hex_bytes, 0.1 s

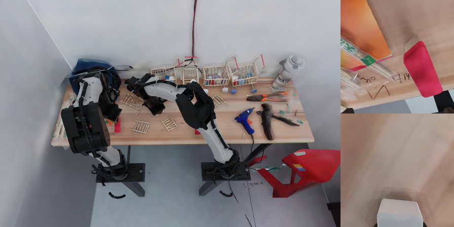R -57 868 490, 21 97 14, 54 1 -84, 31. L -277 808 407, -3 99 -14, 95 -1 -31, 78. Camera 894, 0 88 48, 100 0 0

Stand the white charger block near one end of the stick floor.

80480080C800800800CA080080080080080080029E
